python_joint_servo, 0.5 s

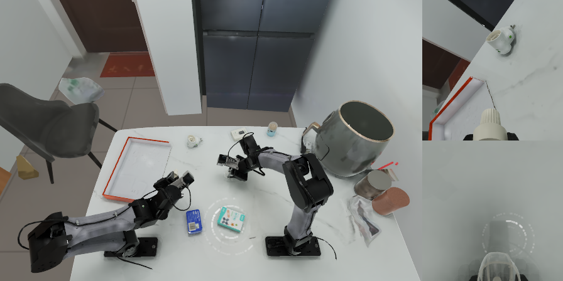R joints 24 103 56 -23 -28 -51, 302 -85 35, 8 56 -83, 98 -17 -2, 27. L joints -61 57 21 0 -48 23, 241 146 142, 92 -11 -39, -37 -59 -72, 24. Camera -166 -24 980, 57 2 -82, 0 -100 -3
right.servo_j([0.414, 1.796, 0.982, -0.403, -0.483, -0.895])
right.gripper.move(0.027)
left.servo_j([-1.061, 0.991, 0.369, 0.004, -0.833, 0.395])
left.gripper.move(0.024)

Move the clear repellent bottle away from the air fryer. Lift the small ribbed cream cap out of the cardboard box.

right.servo_j([0.414, 1.808, 0.946, -0.354, -0.480, -0.898])
right.gripper.move(0.056)
left.servo_j([-1.061, 0.991, 0.369, 0.002, -0.833, 0.395])
left.gripper.move(0.000)
